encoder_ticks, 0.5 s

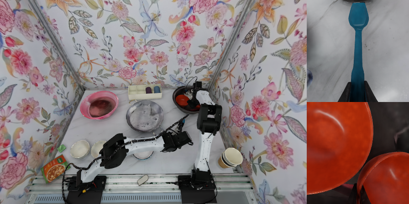R joints -8 133 110 -47 4 -40, 530 -385 48, 34 -12 -93, 48 -83 28, 6. L joints -73 134 110 -35 -30 -36, 247 -210 75, 61 -28 -74, -47 -88 -6, 19. Camera -125 -64 872, 64 0 -77, -1 -100 0
1961,3565,3305,1518,2093,1589,6,1218,3575,3297,1652,1711,1643,19

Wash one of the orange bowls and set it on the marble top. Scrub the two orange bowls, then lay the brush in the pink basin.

1966,3555,3392,1411,2092,1593,0,1220,3547,3301,1672,1701,1647,0
